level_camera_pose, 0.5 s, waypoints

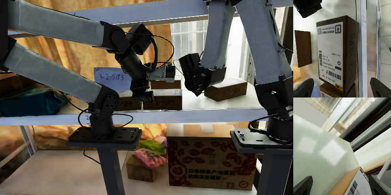R 253 212 739, 58 18 80, 66 -68 -32, 92. L 2 197 599, 38 79 49, -15 57 -81, 91. Camera 278, -3 34 94, 100 9 0
R563553435558518580566432468092 L500549400538579549485557419091

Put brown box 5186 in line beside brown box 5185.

R566552428554526580555417491092 L500549400538579549485557419092
